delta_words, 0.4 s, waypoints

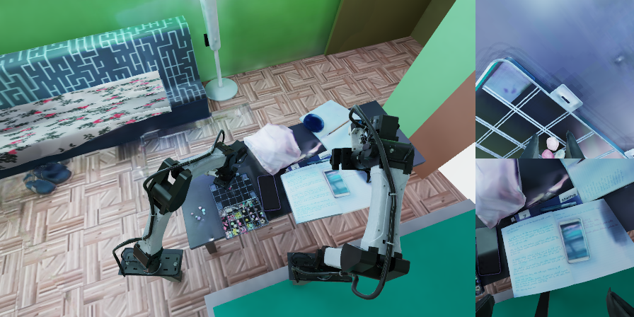R 341 683 410, 0 88 47, 100 0 -1, 92. L -58 977 467, -1 100 -2, 42 2 91, 21. Camera 993, -1 85 52, 100 1 0

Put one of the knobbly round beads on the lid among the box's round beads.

R right 0 tipaway 0 L down 1 tipaway 0 close 8
